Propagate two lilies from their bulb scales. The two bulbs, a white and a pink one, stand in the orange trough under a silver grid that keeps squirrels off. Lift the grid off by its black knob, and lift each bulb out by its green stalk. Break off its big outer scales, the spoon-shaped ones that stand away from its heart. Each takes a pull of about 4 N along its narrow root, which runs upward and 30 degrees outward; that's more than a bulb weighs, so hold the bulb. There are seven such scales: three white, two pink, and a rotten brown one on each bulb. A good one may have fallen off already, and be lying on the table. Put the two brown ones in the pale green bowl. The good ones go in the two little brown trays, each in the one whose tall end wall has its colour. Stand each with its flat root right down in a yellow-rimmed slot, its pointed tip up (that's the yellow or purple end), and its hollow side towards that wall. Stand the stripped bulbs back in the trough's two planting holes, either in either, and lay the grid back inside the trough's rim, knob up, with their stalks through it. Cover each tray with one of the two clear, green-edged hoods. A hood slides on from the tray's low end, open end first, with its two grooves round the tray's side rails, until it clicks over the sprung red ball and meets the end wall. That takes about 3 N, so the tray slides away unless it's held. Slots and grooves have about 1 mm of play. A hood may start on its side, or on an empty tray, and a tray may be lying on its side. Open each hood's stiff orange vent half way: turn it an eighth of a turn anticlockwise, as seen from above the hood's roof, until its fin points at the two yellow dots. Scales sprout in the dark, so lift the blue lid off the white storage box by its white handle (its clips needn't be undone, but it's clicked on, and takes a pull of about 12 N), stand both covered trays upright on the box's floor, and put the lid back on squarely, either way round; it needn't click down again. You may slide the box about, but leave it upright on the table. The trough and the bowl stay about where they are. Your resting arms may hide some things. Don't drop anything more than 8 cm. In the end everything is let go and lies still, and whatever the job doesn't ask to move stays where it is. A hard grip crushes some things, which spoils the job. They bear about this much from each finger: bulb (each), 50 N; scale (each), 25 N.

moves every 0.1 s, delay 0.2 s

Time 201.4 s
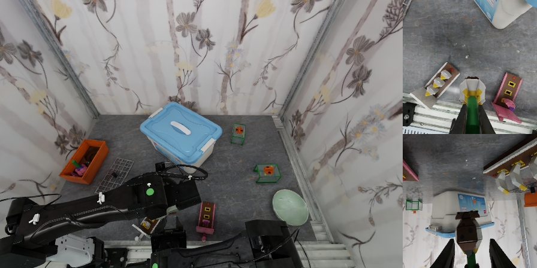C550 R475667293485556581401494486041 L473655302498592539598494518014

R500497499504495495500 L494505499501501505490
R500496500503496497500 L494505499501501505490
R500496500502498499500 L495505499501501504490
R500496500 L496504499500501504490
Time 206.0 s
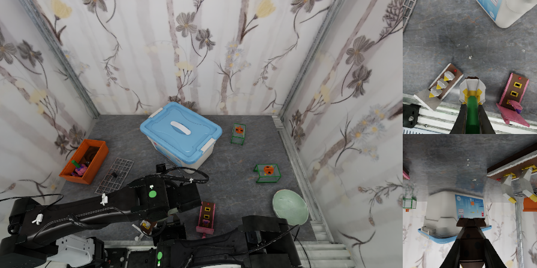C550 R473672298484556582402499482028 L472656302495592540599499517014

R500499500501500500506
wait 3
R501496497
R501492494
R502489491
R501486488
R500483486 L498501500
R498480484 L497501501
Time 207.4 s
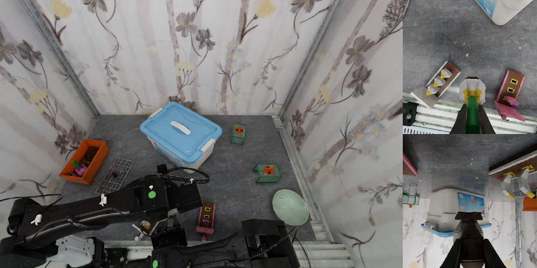C550 R474669294486555582402501482027 L473656301497592539599497516014

R499491499499501503500 L499501499
R499491499499501504500
R498491498499501503500
R499493499
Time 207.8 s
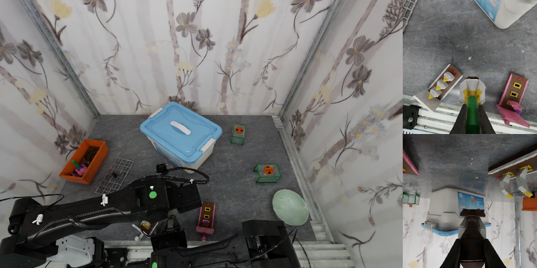C550 R475668294486555582402501483027 L472656302495591541599499516014

R499494499
R500497499
R501498499
R500498499
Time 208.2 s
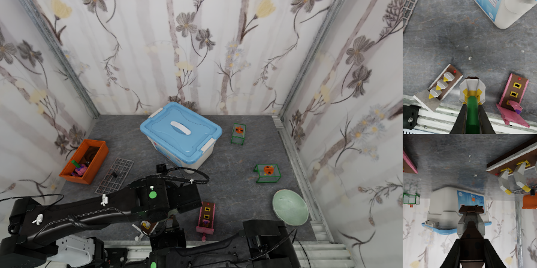C550 R474667294486555582401500483027 L472656302495591541599499516014

hold
hold
hold
hold
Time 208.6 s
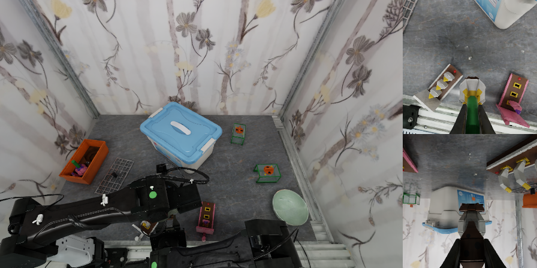C550 R474666294486555582401499483027 L472656302495591541599498516014

L493492505500498498490
L485484511500496497490
R507496510498503502500 L476475516501494495490
R513490521497507503500 L470468517501493495490
R518486528496509504500 L471468514501495495490
R525492535496511501500 L470469514501495496490
R528500535496512497500 L468473514501495497490
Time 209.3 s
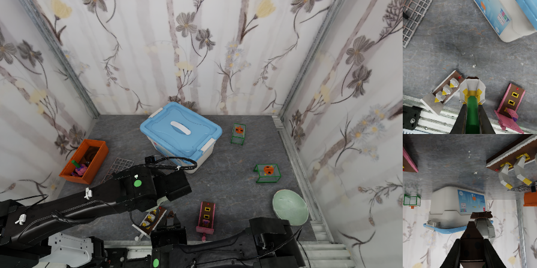C550 R476664296486556582401495486027 L465650308496591542596493526014

R531507534495512494500 L467474516500495498490
R524510523496508493500 L478481510
R526509522495508493500 L478483512500498499490
R530507524494509494500 L477485516500497499490
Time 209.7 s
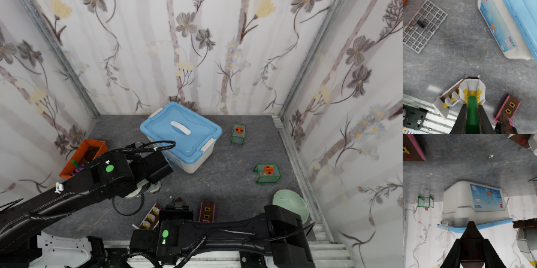C550 R483660308496559581400492501027 L455642313494590543593489535014

R536507529493511494500 L471483522500495498490
R530506523495509495500 L479485517501497498490
R531507519495508495500 L481488517500498499490
R533508518494508495500 L481491521500498499490
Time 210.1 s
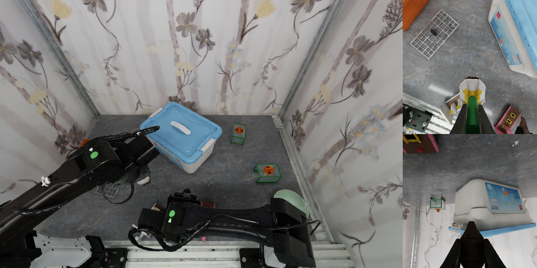C550 R490660316507563578401494513027 L445639319491590543589489543014

R540508523492511495500 L476492529500496499490
R532506519494509495500 L484495523
R533507515494509496500 L487497524500499499490
R535507513493509496500 L485497527500499499490
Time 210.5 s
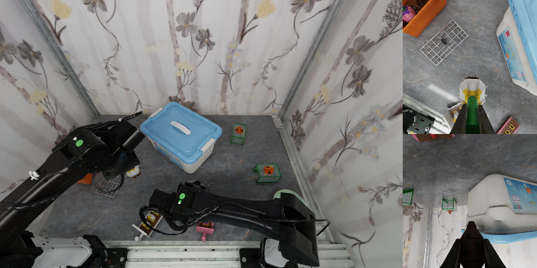C550 R501660325518567573404496527027 L435636326486590542585489552014

R542506516492511497500 L477496533500496499490
R535506513493509497500 L485496527
R534507509493508497500 L485497525501500499490
R536508507492509497500 L482497525502500498490
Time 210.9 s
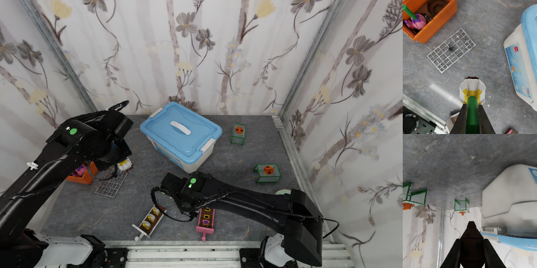C550 R510660330524569568407496537027 L427636332483590539581490558014

R544508509491511498500 L473496530502497498490
R536507506493509498500 L481496526503499499490
R534508503493508498500 L483498527503500499490
R535509501492509499500 L481500527503500499490
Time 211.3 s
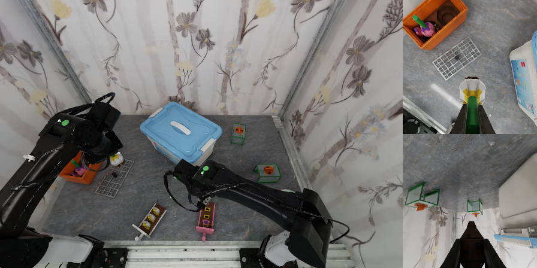C550 R521659334531573561412497548027 L418636337480591537577491563014

R543510502491512499500 L472500532503498499490
R535508501492509499500 L479499527503499499490
R533509497492508500500 L481500529504501499490
R534511495492509500500 L480502530505501499490
